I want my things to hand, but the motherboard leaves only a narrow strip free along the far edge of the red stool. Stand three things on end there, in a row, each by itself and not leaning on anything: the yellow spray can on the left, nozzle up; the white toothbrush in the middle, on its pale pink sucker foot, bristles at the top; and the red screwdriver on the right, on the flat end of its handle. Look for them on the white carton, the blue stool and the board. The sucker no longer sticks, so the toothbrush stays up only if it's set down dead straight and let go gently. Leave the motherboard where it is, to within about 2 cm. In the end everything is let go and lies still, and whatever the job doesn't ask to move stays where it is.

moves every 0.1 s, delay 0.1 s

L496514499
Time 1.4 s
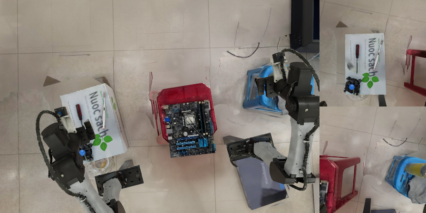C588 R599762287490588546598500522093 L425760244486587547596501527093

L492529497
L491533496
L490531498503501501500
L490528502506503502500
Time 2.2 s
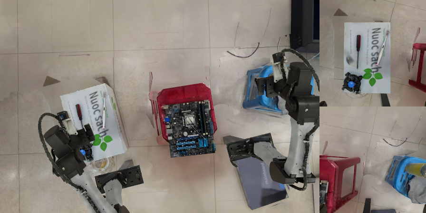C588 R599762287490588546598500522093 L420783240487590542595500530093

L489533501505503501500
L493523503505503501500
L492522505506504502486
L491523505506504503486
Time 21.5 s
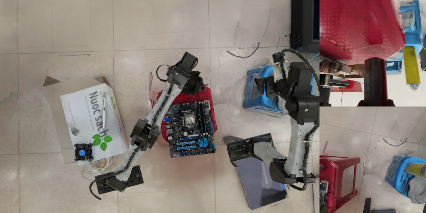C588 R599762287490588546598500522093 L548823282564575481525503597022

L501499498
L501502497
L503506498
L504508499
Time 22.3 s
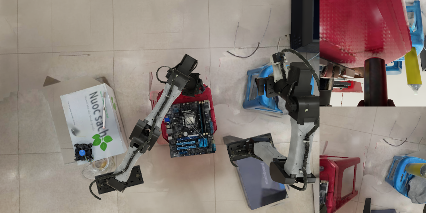C588 R599762287490588546598500522093 L548824280564575482525503597022

L502501501
L502500501
hold
hold
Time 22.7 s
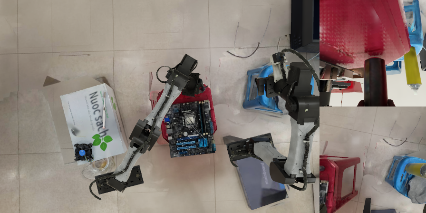C588 R599762287490588546598500522093 L549825280564575482525502597022

hold
hold
hold
hold
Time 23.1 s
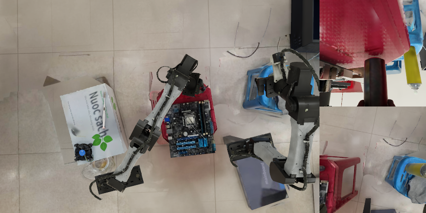C588 R599762287490588546598500522093 L549825280564574482525501597022

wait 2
L499503501
L499504501
L499506501
L499506501
L499505501
L499504501
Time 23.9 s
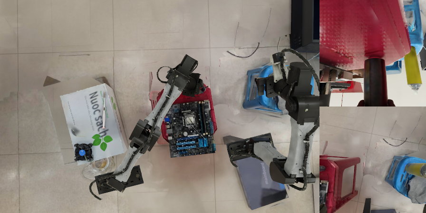C588 R599762287490588546598500522093 L549825280564574482525501597022

L499504501
L499505501
L499504500
L499504500
L499504500
L499504500
L499504500
L499504500
L499504500
L499504500
L499504500
L499504500500500501514
L499504500500500501505
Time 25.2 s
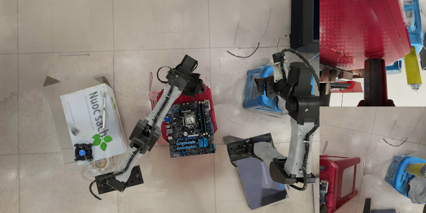C588 R599762287490588546598500522093 L549825280565574483525501597022

L499503500
L500501500500500500495
hold
hold
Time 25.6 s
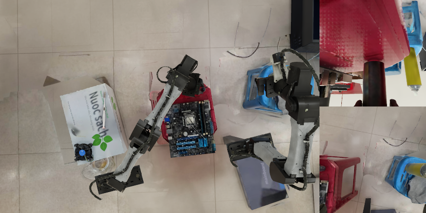C588 R599762287490588546598500522093 L549826280564575483525501597027

hold
L500500500499501500520
L500500500499501500520
L501500500499501500511
hold
